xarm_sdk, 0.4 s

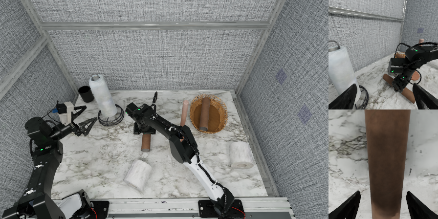R 384 55 37, 19 0 -98, -1 -100 0, 75. L 318 273 308, 70 -71 -1, -71 -70 2, 90. Camera -120 -50 882, 62 0 -78, -1 -100 0
right.set_servo_cartesian([384.3, 55.0, 37.1, 179.9, -10.8, -0.7])
right.set_gripper_position(703)
left.set_servo_cartesian([317.6, 272.7, 308.2, 110.1, -88.7, 24.3])
left.set_gripper_position(844)

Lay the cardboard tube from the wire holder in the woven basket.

right.set_servo_cartesian([380.4, 52.2, 24.1, 179.3, -8.8, -0.1])
right.set_gripper_position(710)
left.set_gripper_position(850)
